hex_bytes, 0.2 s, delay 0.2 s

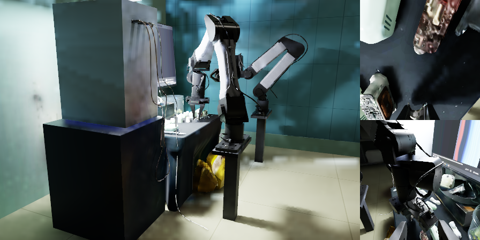R 171 74 1388, -70 1 -72, -72 2 70, 36. L 75 249 1232, -5 100 2, 99 6 -11, 19. Camera 270, 0 21 98, 100 0 0

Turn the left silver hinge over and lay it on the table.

8008008008008008009B3800800800800800800D1F
